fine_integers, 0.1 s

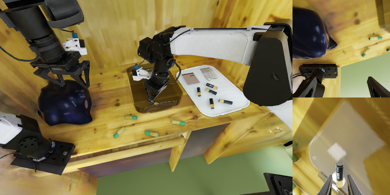R 271 58 38, -12 24 -96, 89 -40 -21, 26. L 159 279 201, -1 0 -100, -1 -100 0, 85. Camera -77 -5 439, 64 17 -75, 17 -98 -7
27080,5825,3800,-24240,-15330,-458,2616,15863,27938,20097,31388,-98,-112,8537

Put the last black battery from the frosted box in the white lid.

26757,5721,3030,-24430,-15414,-211,2730,15864,27939,20097,31403,-98,-93,8518
